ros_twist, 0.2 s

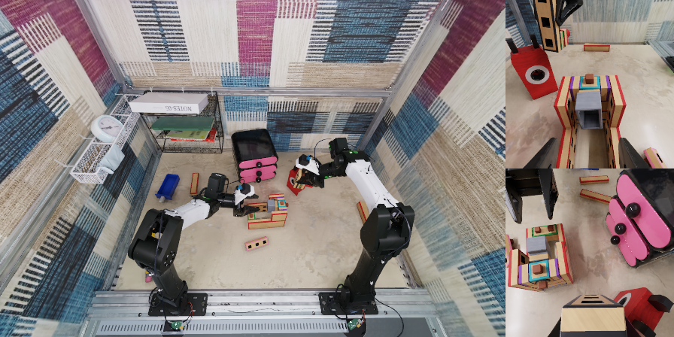R 408 -154 207, 17 75 -64, 98 -16 8, 31. L 331 26 142, 7 -95 -30, -100 -7 -3, 53. Camera -105 47 911, 63 -1 -78, -1 -100 1

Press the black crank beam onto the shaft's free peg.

right_twist: {linear: {x: -0.086, y: -0.027, z: -0.242}, angular: {x: -0.15, y: 0.17, z: 0.30}}
right_gripper: {position: 0.000}
left_twist: {linear: {x: 0.000, y: 0.000, z: 0.000}, angular: {x: 0.00, y: 0.01, z: 0.01}}
left_gripper: {position: 0.053}
